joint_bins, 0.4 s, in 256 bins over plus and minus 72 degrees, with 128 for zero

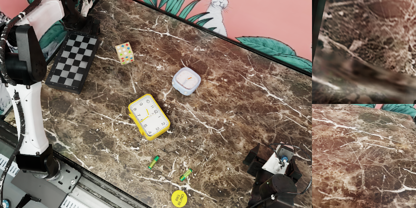R joints 5 88 17 46 12 -7, 368 -300 82, 91 -12 -41, -4 -98 20, 96. L joints 23 140 114 -45 3 8, 510 506 24, 33 8 -94, 25 -97 0, 90. Camera 134 -11 753, 29 15 -94, 47 -88 0

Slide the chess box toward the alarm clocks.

128 128 128 128 128 128 255 128 108 93 143 128 129 237
